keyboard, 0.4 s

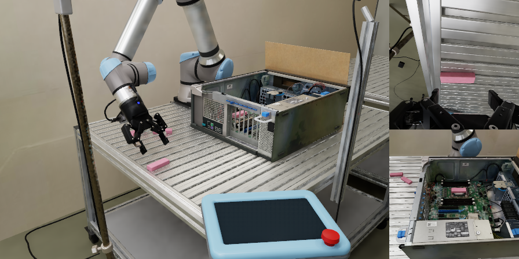R -120 469 973, 51 72 -47, 69 -2 72, 86. Camera 525, 0 39 92, 100 0 0

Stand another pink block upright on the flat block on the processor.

> a5 f2
